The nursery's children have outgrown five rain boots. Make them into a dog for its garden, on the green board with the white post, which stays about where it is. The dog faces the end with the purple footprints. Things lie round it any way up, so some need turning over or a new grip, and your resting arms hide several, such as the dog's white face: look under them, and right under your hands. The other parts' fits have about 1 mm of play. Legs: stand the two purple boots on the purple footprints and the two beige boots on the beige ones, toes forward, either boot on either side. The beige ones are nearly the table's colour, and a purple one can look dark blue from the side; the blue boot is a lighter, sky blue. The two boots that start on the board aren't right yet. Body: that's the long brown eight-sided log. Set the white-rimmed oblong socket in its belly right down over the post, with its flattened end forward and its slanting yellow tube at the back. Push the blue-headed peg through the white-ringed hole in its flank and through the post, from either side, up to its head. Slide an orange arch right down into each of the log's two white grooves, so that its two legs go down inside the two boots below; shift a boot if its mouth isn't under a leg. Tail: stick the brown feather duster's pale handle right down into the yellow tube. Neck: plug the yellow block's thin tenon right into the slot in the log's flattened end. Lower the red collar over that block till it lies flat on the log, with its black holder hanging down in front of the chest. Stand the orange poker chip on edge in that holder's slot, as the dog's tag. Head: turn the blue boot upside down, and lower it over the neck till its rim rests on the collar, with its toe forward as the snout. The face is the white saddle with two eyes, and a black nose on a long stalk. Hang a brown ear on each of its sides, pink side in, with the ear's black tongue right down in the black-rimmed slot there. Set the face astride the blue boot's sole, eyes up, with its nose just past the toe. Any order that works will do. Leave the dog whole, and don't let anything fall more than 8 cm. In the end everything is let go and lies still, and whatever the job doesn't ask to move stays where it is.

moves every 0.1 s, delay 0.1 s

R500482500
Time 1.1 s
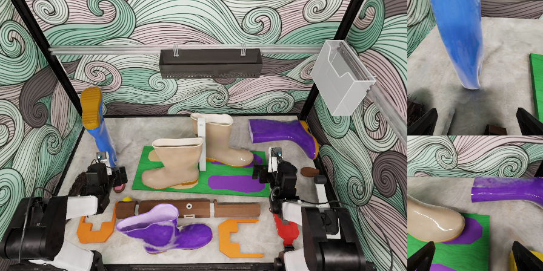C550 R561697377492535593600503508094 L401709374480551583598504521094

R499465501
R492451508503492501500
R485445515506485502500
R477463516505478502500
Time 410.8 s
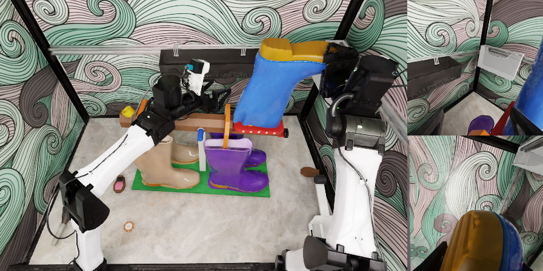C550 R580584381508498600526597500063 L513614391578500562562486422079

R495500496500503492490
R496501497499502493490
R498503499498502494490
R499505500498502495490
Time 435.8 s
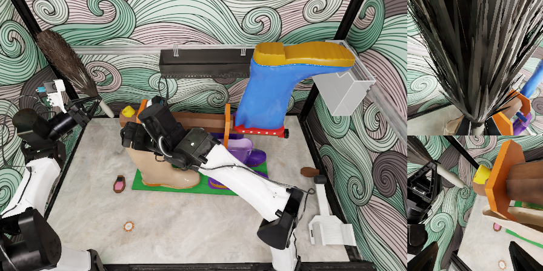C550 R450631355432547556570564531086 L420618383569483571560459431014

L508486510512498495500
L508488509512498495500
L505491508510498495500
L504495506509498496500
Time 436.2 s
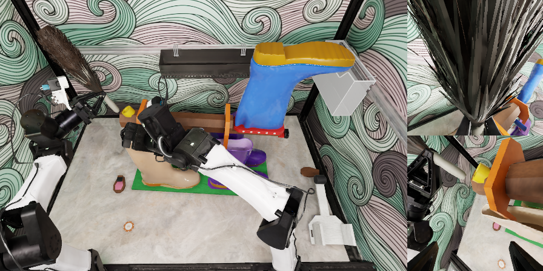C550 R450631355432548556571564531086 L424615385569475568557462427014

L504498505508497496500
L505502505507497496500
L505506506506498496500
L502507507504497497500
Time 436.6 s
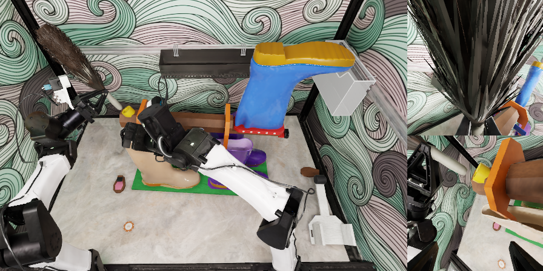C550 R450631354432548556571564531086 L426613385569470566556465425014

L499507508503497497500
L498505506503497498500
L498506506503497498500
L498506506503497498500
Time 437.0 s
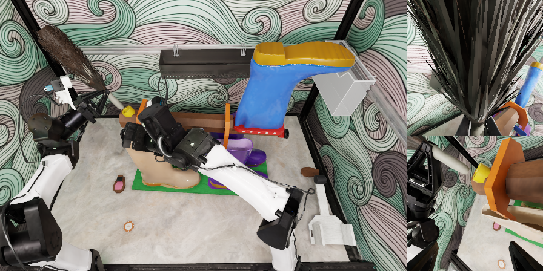C550 R450631354432548556571564531086 L427613385569469565555465424014

L498507507502497498500
L498506506501497498500
L499503503
hold
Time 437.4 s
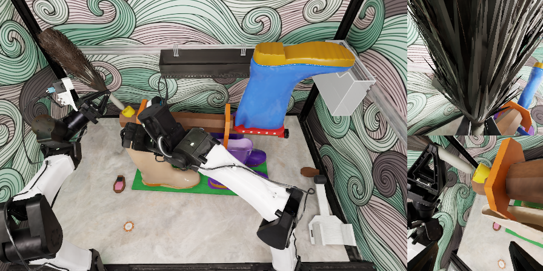C550 R450631354432548556571564531086 L426615387567467566556464425014

L500498499
hold
hold
hold
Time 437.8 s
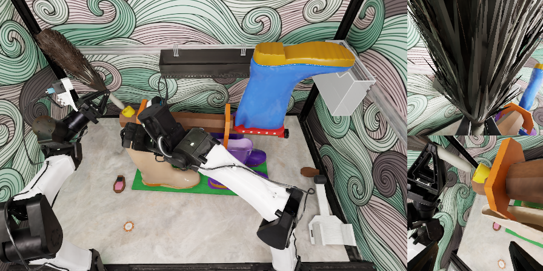C550 R450631354432548556571564531086 L426615387566466567557465425014

hold
L502502500
L504505500
L504505500
L503504500
L501502500
L501502499
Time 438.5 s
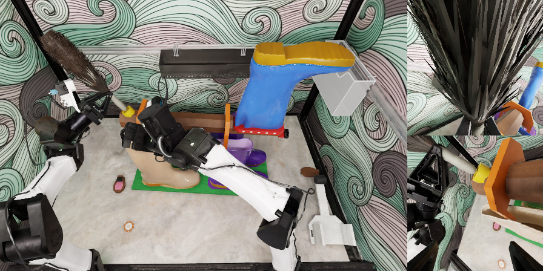C550 R450631354432548556571564531086 L427616387567467567556464425014

L501502499
L502502499
L502501499
L502502499
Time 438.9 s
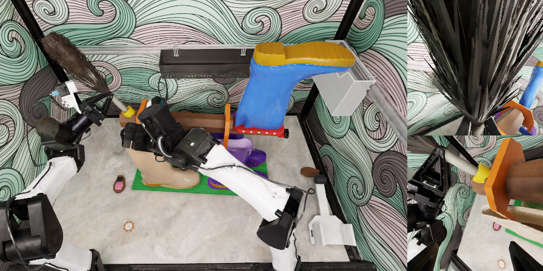C550 R450631354432548556571564531086 L428618387567467567557464426014

L502502499
L502502499
L502502499
L502502499
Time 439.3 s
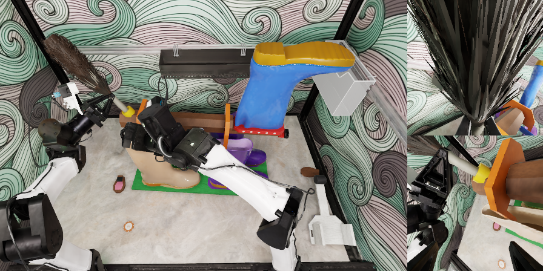C550 R450631354432548556570564531086 L428619387567467567557464426014

L502502499
L502503499
L502502499
hold
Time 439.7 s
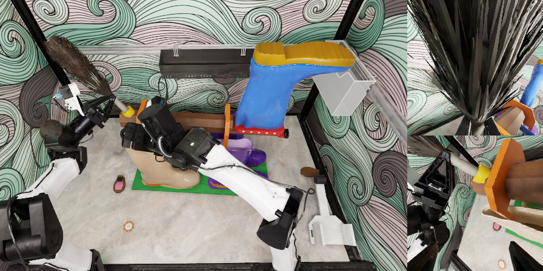C550 R450631355432548556570564531086 L429620387567467567557464426014

hold
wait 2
L501502500502500500500
L502504500
L503506500
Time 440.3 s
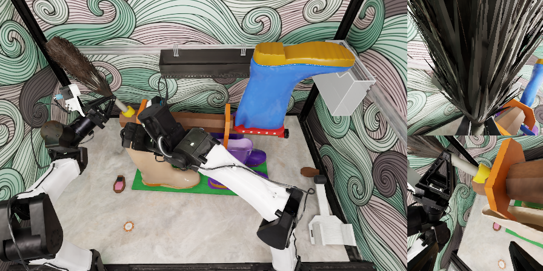C550 R450631355432548556570564531086 L429620387567466566557466425014

L504507500
L504507501
L505508502
L504508502
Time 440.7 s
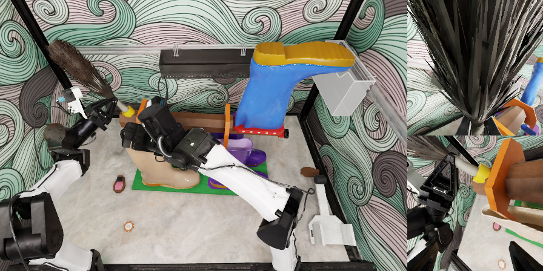C550 R450631355432548556570564531086 L430622386566465566557466425014

L503509501
L503508500
L504508500
L505508501
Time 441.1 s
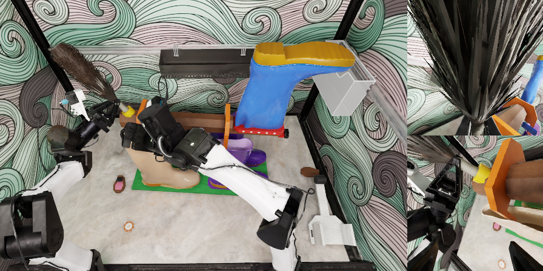C550 R450631355432548556570564531086 L432624386566465566557466425014

L505508502
L504508502
L503509501
L503508500
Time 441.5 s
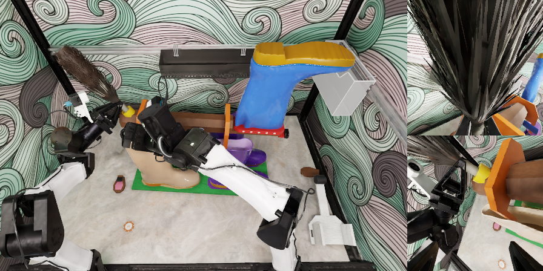C550 R450631355432548556570564531086 L433626386567465566557466425014

L504508500
L503505501
L502503501
L501502501
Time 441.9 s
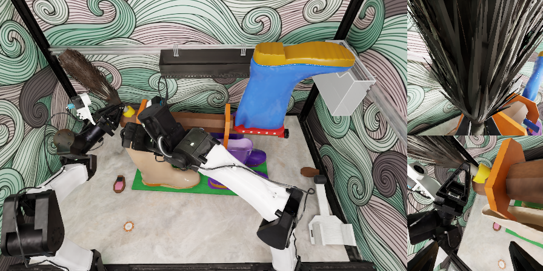C550 R450631355432548556570564531086 L434628386566465566557466425014

hold
hold
L500502501
hold
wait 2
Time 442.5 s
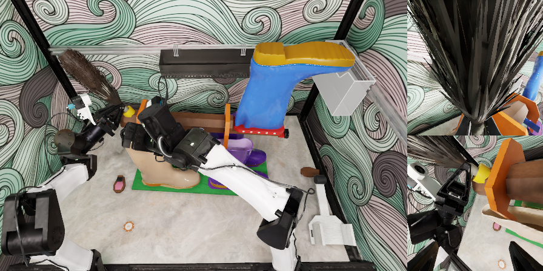C550 R450631355432548556570564531086 L434628386566465566557466425014

hold
L500501500499500500520
L500501500499500500520
L500501500499500500511
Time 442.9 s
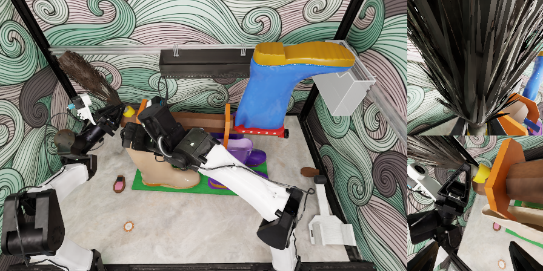C550 R450631354432548556570564531086 L434628386566465566557466425028

hold
hold
hold
hold
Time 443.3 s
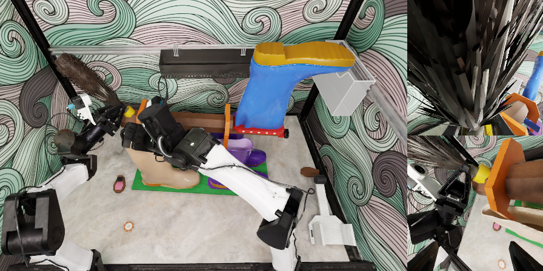C550 R450631354432548556570564531086 L434628386566465566557466425033

hold
hold
hold
hold
hold
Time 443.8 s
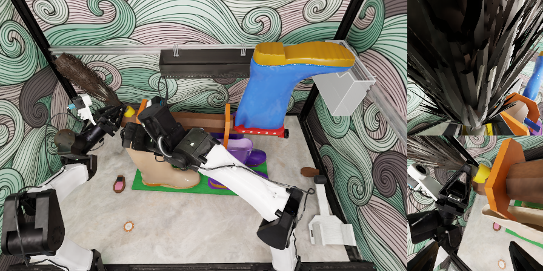C550 R450631354432548556570564531086 L434629387566466567557465425033

L500498499
R514504497497500498500 L492503491
R529508494494500495500 L483507482
R533509493494500494500 L483506480
R542509491493500493493 L482501478503501500500
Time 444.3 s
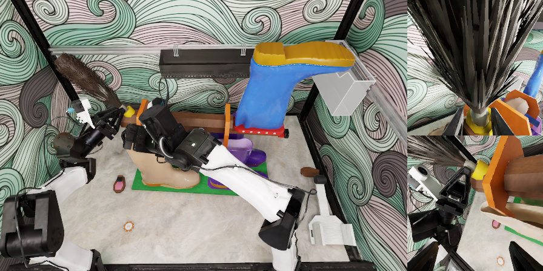C550 R452632353432550554571563531086 L431633385566468568558463427033

R547511492492500492493 L484497476505502500500
R552517490490500490500 L483499474505502500500
R540516492492500491500 L488496479505502501500
R539518489492499491495 L496493485505503501500
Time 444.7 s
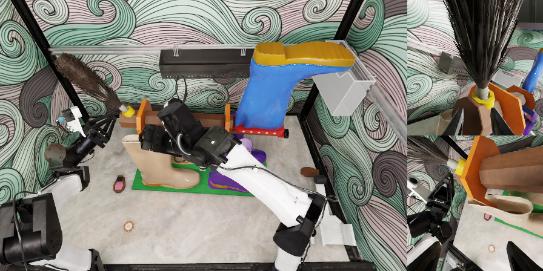C550 R464633351435556551574562526080 L425636380565468569558463428033

R541521487491499490495 L501490490504503501500
R549524486490499489500 L501491493503502500500
R540518489493499491500 L500493494
R540517487493499491495 L499493495
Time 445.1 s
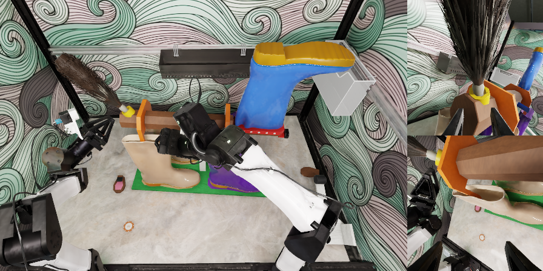C550 R475636349439563547578559522076 L425636378566467567557464426033

R541519485492498490495 L499494496
R548524485490499489500 L499496498
R540520487492499491500
R539520484492498491500
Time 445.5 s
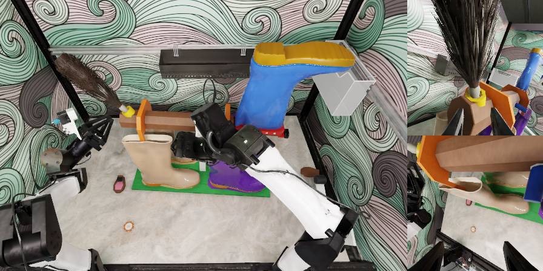C550 R486639346443569543581556518072 L425634376567466566556466425033

R541521483491498491500
R548524482490498490500
R539520484491499491500
R537521482491498491492
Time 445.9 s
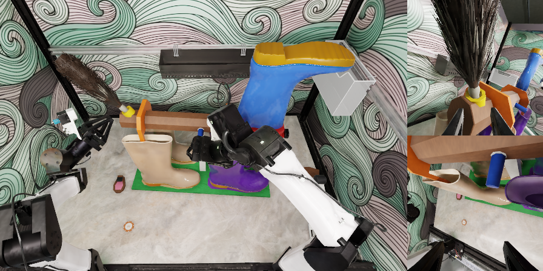C550 R497642344447575540584552515072 L425634376567465566556465425033

R539523481491497491492
R547527480489498490495
R538522482491498491500
R535521480491497492495
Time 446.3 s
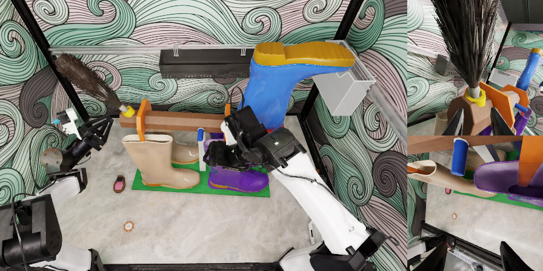C550 R508646341452580535587548511064 L425634376567465566556465425033

R537525480490497491495
R545529480488498490500
R535524482490498492500
R534523479489497492500
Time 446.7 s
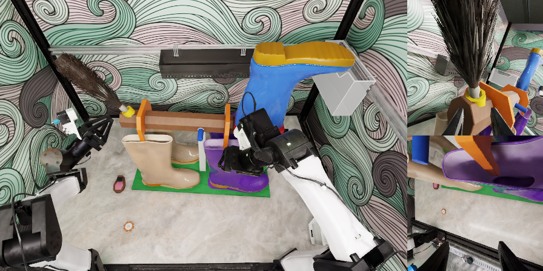C550 R519651339457585531590542508059 L425634376567465566556465425033

R536524478489497492500
R544528477488498491500
R534523478489497493500
R532522476489496493491
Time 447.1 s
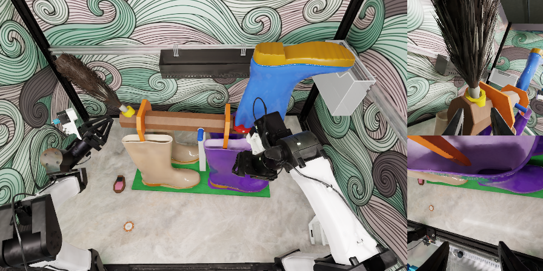C550 R530656337463589526593537505059 L425634376567465566556465425033

R533523475488496494491
R541528474487497493495
R531522475488497494500
R529522475488496494500
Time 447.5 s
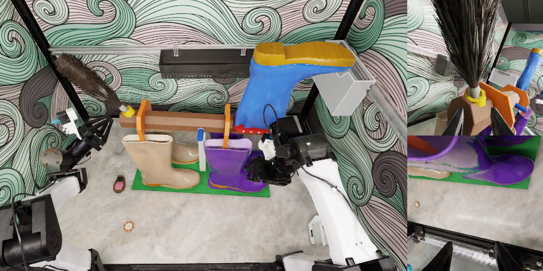C550 R541661334469593520595531502051 L425634376567466566556465425033

R531523475488496494500
R539528473486497493500
R530522475488497494500
R530522474488496494491
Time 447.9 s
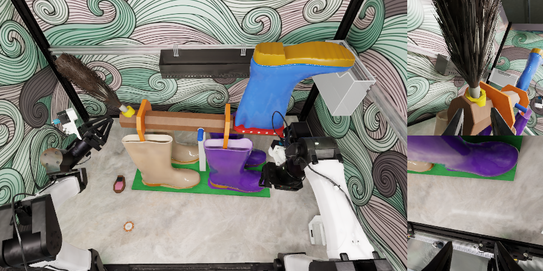C550 R550667332474595513596527500051 L425634377567466566556465425033

R532523474488496493491
R539527472486497492500
R529521475488497494500
R528521474488496494500
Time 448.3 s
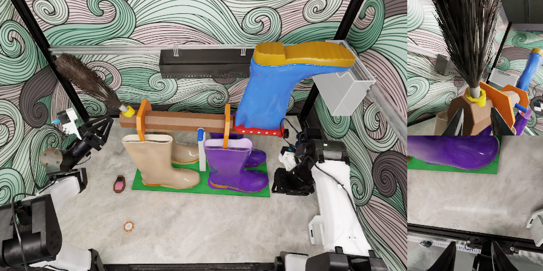C550 R560673329480598509598520499043 L425634377567466566556465425033

R531524474487496495500
R537528472486498494500
R527522476488497495500
R526522478488496496492
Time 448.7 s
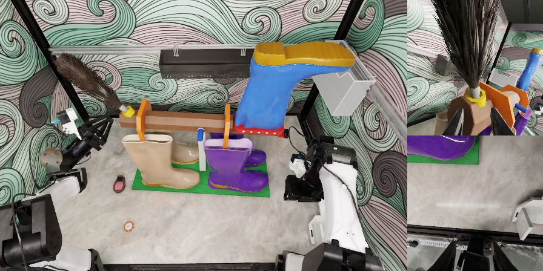C550 R571679326486599503599514497043 L425634377567466566556465425033

R529523477487496496492
R536528474486498495495
R526522477487497497500
R524522477488496497495
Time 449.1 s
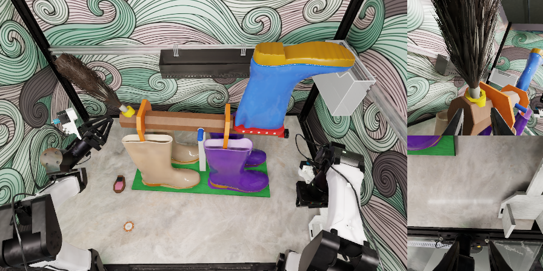C550 R581685323492600497600508496035 L425634377567466566556465425033

R525522477488497497500
R527525474487498497500
R524523475488498498500
R518520477489497499500
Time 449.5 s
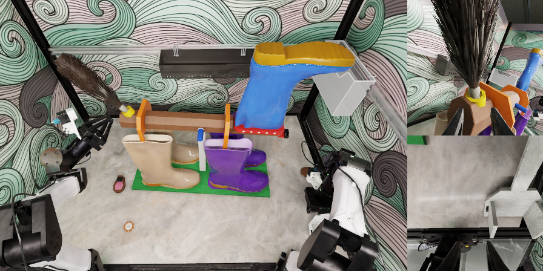C550 R590690320497600491600502496031 L425634377567466566556465425033

R513517478490497500500
R508516479490498501500
R505514480490498502500
R503513480491499502500
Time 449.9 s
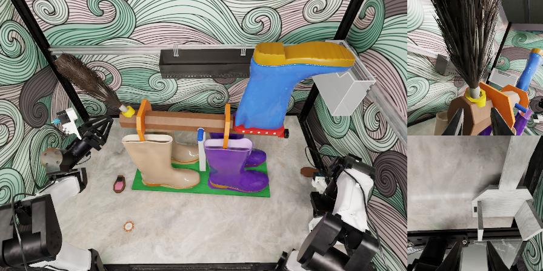C550 R596694318501599489600499497031 L425634377567466566556465425033

R501512480491499503500
R500512479491499503500
R500511480491499504500
R499511480491499504500
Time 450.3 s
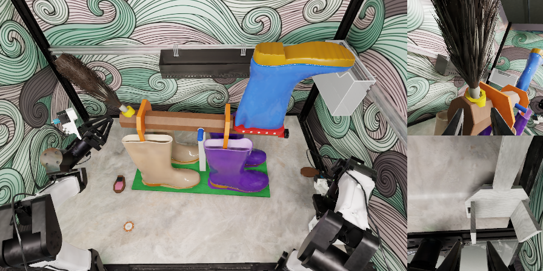C550 R598696317503599488600496498031 L425634377567466566556465425033

R497509481491500504500
R494508482491500504500
R492506482491500505500
R491506482491500505500
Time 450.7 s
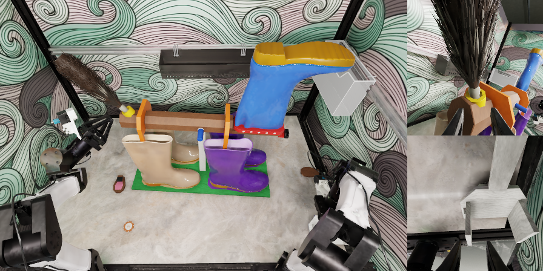C550 R600697317504599487600495498031 L425634377567466566556465425033

R491506482492500505500
R491506482492500505500
R492505484492500505500
R494502488494500504500
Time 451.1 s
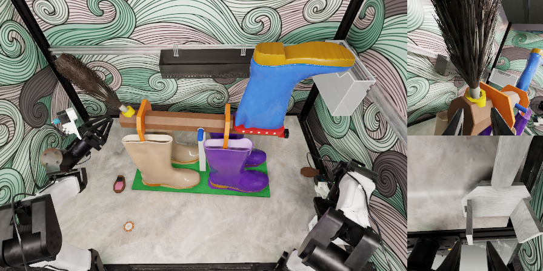C550 R599699315503599484600497498031 L425634377567466566556465425033

R496500492497500503500
R497499495
R498500498
hold
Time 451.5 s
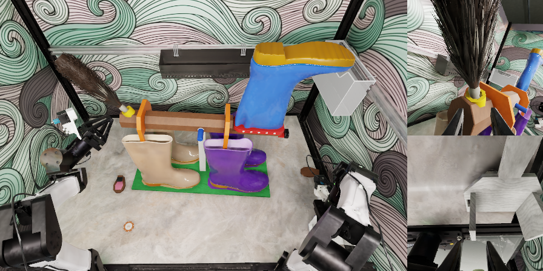C550 R598699312500598479600500498031 L425634377567466566556465425033

hold
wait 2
R500512498
R500525495
R501530495501499499500
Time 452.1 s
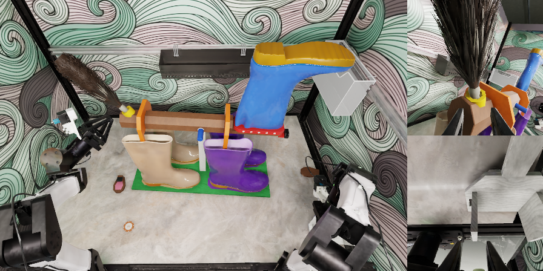C550 R597701311498597478600501498031 L425634377567466566556465425033

R505527499503499497500
R509521505504499496500
R510518506504500496500
R509513506504500496495
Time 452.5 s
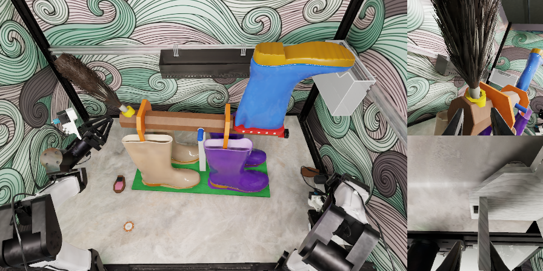C550 R596710308497597476600503499031 L425634377567466566556465425033

R508510505503500497495
R507507504502500497495
R506506504
R505504503501500498491
